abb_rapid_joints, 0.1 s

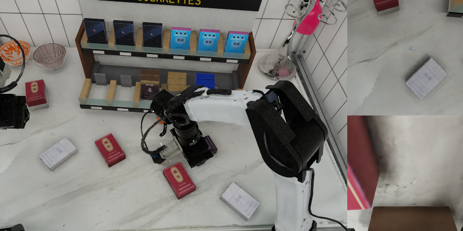R joints 42 114 75 -55 14 -71, 282 -110 21, 10 -23 -97, 92 39 0, 84. L joints 8 63 64 -61 4 7, 269 328 219, 49 1 -87, 0 -100 -1, 71. Camera -120 3 742, 59 -7 -80, -5 -100 5
T_ROB_R: MoveAbsJ [41.5,114.2,75.4,-55.4,14.2,-71.2], vmax, fine, tool0;
T_ROB_R: g_MoveTo 83.7;
T_ROB_L: MoveAbsJ [8.1,63.4,64.5,-60.9,3.9,6.6], vmax, fine, tool0;
T_ROB_L: g_MoveTo 71.2;

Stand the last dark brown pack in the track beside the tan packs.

T_ROB_R: MoveAbsJ [41.5,114.2,75.5,-55.0,13.9,-70.8], vmax, fine, tool0;
T_ROB_R: g_MoveTo 84.4;
T_ROB_L: g_MoveTo 72.4;
